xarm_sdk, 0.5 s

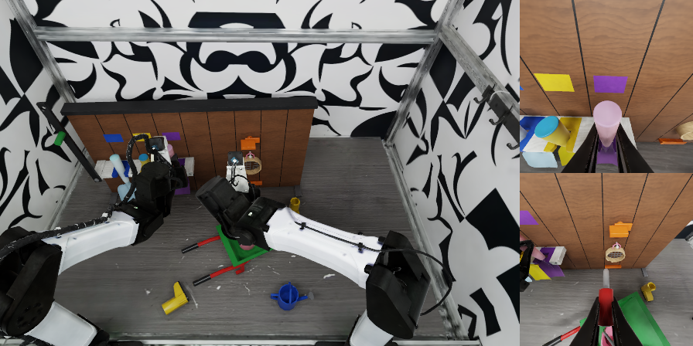R 339 -17 238, 86 3 -51, 4 -100 0, 16. L 447 172 221, 98 6 -20, 7 -100 5, 23. Camera -127 -58 870, 63 -2 -78, 0 -100 2
right.set_servo_cartesian([338.7, -16.7, 238.1, 179.6, -59.5, 2.7])
right.set_gripper_position(145)
left.set_servo_cartesian([446.7, 172.2, 221.5, 166.3, -78.0, 17.3])
left.set_gripper_position(206)

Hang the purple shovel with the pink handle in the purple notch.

right.set_servo_cartesian([338.7, -16.6, 238.1, 179.6, -59.5, 2.6])
right.set_gripper_position(18)
left.set_servo_cartesian([453.0, 172.1, 199.3, 172.8, -78.2, 10.6])
left.set_gripper_position(108)
